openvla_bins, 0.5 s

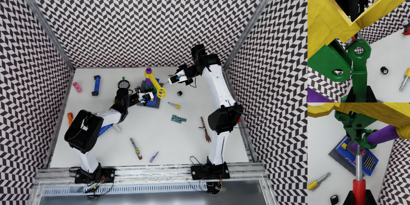R 105 -120 863, -68 24 69, -41 -91 -8, 15. L -2 -64 886, 88 -40 27, 35 91 22, 14. Camera 943, 2 -49 -87

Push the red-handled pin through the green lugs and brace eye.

128 128 128 128 128 128 0 127 127 129 128 129 128 0
